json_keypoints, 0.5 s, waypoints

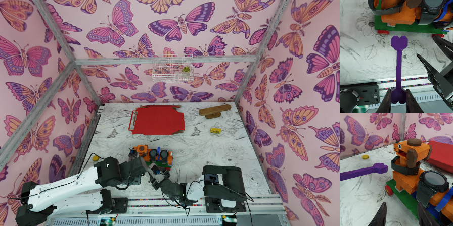R 153 76 114, 71 67 -22, 69 -72 5, 43. L 102 146 168, 26 -11 -96, -7 -99 9, 21. Camera -107 -27 906, 63 0 -77, -1 -100 -1
{"right": {"points": [67.6, -3.5, 140.7, 131.6, 99.0, 112.7, 174.8, 53.7, 115.8]}, "left": {"points": [70.8, 159.2, 282.8, 100.5, 125.9, 169.5, 103.4, 166.7, 165.7]}}

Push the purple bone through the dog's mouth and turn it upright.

{"right": {"points": [67.5, 1.3, 138.8, 137.5, 101.1, 115.0, 178.4, 52.2, 116.1]}, "left": {"points": [86.7, 160.7, 265.7, 131.0, 148.5, 154.4, 133.0, 168.4, 154.8]}}
